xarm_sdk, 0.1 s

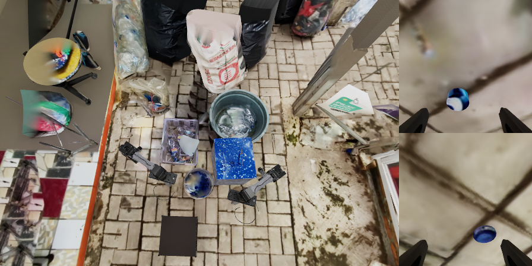R 274 -544 -420, 1 1 -100, 74 -67 0, 91. L 137 695 -374, -1 -3 -100, -36 -93 3, 88. Camera -233 -45 1748, 35 9 -93, 26 -97 0
right.set_servo_cartesian([274.1, -543.9, -419.6, 179.9, -0.7, 47.6])
right.set_gripper_position(843)
left.set_servo_cartesian([136.6, 694.9, -374.3, 178.4, -0.1, -20.9])
left.set_gripper_position(809)

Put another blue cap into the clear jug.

right.set_servo_cartesian([273.9, -543.9, -419.5, 179.9, -0.7, 47.6])
right.set_gripper_position(841)
left.set_servo_cartesian([139.9, 695.8, -387.8, 179.1, 0.1, -20.6])
left.set_gripper_position(821)
